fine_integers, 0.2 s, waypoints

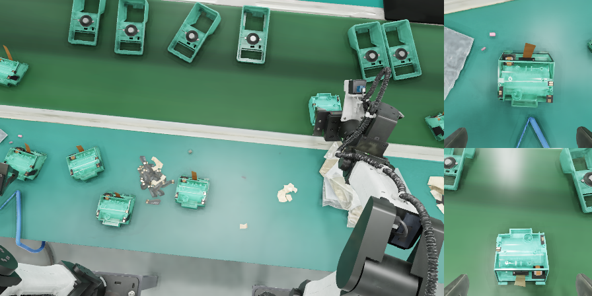R 461 -302 91, 80 11 -59, 12 -99 -1, 94. L 236 476 105, 37 -3 -93, -17 -98 -3, 93. Camera 66 -42 865, 33 2 -94, 9 -100 1
46052,-30187,9054,-27356,-1568,-13921,9355,23566,47557,10542,-30704,2755,-5991,9274

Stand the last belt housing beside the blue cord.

done
